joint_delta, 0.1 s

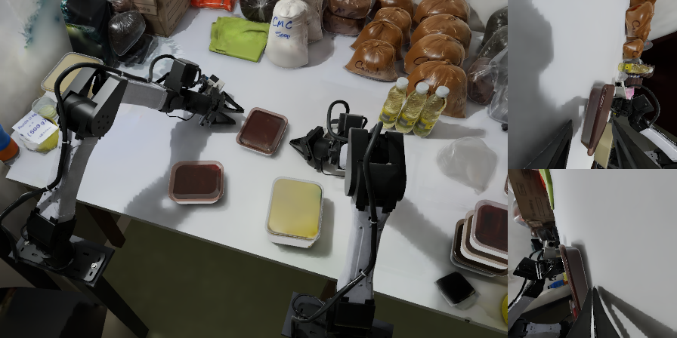R joints 12 129 67 15 -47 54, 462 -125 13, 35 81 -48, -21 -43 -88, 0. L joints -12 137 88 6 51 -55, 496 53 31, 24 -86 -44, 14 -42 90, 50. Camera -240 -196 959, 52 14 -84, 26 -96 1

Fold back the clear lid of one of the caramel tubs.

R503506506499499501500 L500501504496507503499
